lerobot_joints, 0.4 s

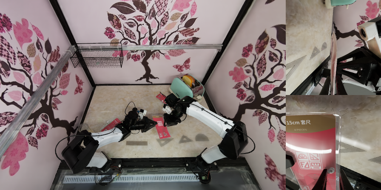R joints 34 88 75 -71 -18 26, 207 -94 170, -9 32 -94, 18 -93 -33, 20. L joints -42 80 31 29 35 -80, 215 -18 174, 20 -94 -28, 7 -27 96, 9. Camera -129 64 881, 64 -1 -76, -2 -100 -1
{"right_j1.pos": 34.5, "right_j2.pos": 87.5, "right_j3.pos": 75.2, "right_j4.pos": -70.8, "right_j5.pos": -18.5, "right_j6.pos": 25.6, "right_grip.pos": 22, "left_j1.pos": -42.3, "left_j2.pos": 79.7, "left_j3.pos": 31.0, "left_j4.pos": 28.8, "left_j5.pos": 35.4, "left_j6.pos": -80.4, "left_grip.pos": 10}

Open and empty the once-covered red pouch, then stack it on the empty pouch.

{"right_j1.pos": 34.5, "right_j2.pos": 87.6, "right_j3.pos": 75.5, "right_j4.pos": -71.0, "right_j5.pos": -18.4, "right_j6.pos": 25.6, "right_grip.pos": 15, "left_j1.pos": -42.4, "left_j2.pos": 79.5, "left_j3.pos": 30.8, "left_j4.pos": 29.9, "left_j5.pos": 35.2, "left_j6.pos": -80.7, "left_grip.pos": 2}
